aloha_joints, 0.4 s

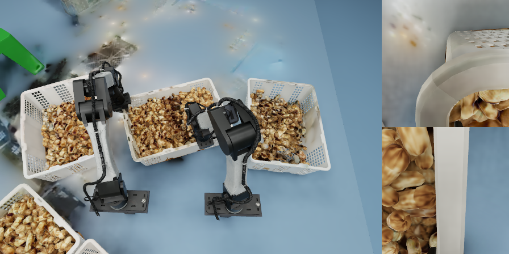R joints 25 109 49 -25 10 96, 285 -108 149, 16 -13 -98, -94 -33 -11, 14. L joints 12 139 99 -50 7 -7, 440 278 143, 2 -13 -99, 32 -94 13, 14. Camera -162 -36 1075, 49 -1 -87, 3 -100 2
[0.201, 2.428, 1.731, -0.879, 0.130, -0.128, 0.15, 0.444, 1.907, 0.855, -0.434, 0.181, 1.683, 0.15]

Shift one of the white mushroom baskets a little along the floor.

[0.181, 2.460, 2.036, -1.153, 0.098, -0.148, 0.00, 0.388, 1.858, 1.059, -0.638, 0.157, 1.625, 0.00]
